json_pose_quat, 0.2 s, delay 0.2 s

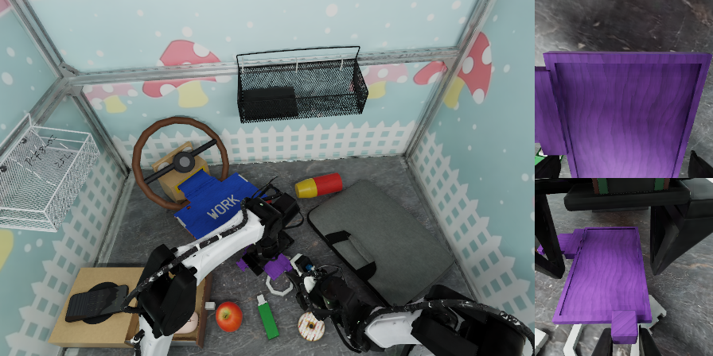R 254 -54 77, 71 61 -36, 65 -76 0, 16. L 297 5 83, 3 -5 -100, 65 -76 5, 91. Camera -50 1 861, 64 0 -77, -4 -100 -3
{"right": {"position": [0.254, -0.054, 0.077], "rotation": [0.197, -0.773, -0.285, -0.532], "gripper": 0.016}, "left": {"position": [0.297, 0.005, 0.083], "rotation": [0.026, 0.937, 0.348, 0.004], "gripper": 0.091}}

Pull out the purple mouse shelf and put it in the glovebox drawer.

{"right": {"position": [0.254, -0.054, 0.078], "rotation": [0.198, -0.772, -0.286, -0.532], "gripper": 0.000}, "left": {"gripper": 0.032}}
